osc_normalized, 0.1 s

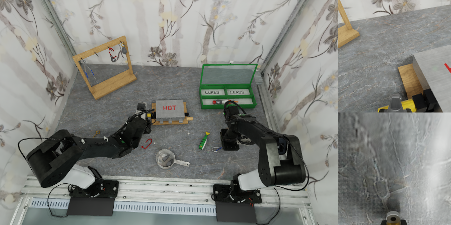R 212 -278 24, 0 0 -100, -100 -5 0, 11. L 319 116 119, 92 -13 -36, -17 -98 -10, 18. Camera -149 -6 903, 53 0 -85, 3 -100 1

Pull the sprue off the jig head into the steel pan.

[0.001, 0.001, -0.016, -0.002, 0.002, -0.018, 1.00, -0.075, -0.043, -0.019, 0.007, 0.035, -0.060, 1.00]
